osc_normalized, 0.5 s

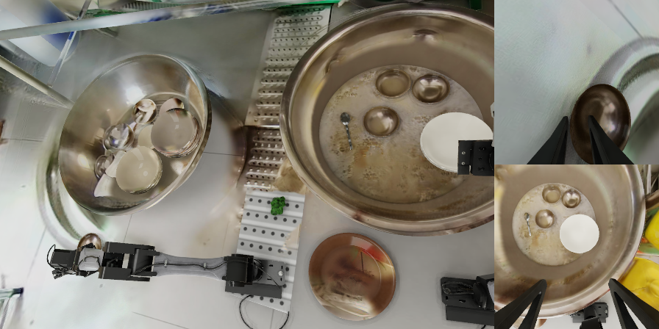R 279 -254 309, 47 -1 -88, -1 -100 0, 92. L -19 946 20, 2 63 -78, 84 41 36, 30. Camera 0 8 1059, 30 31 -90, 10 -95 -30

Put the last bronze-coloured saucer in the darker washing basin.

[0.000, 0.000, 0.000, 0.000, 0.000, 0.000, -1.00, -0.003, 0.007, 0.002, 0.005, 0.009, 0.001, 1.00]
